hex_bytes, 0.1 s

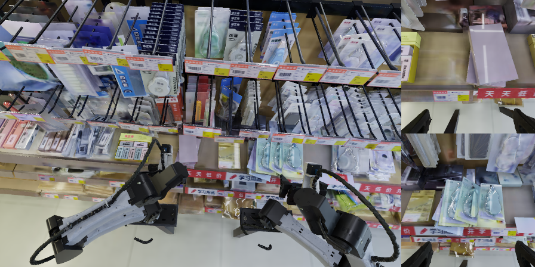R 329 709 215, 5 55 83, 100 1 -6, 93. L -101 804 289, 10 73 67, 99 -7 -8, 93. Camera 924, 1 88 48, 100 -1 0

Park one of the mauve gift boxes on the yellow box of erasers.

8008008008008008000008118838428248177F7000
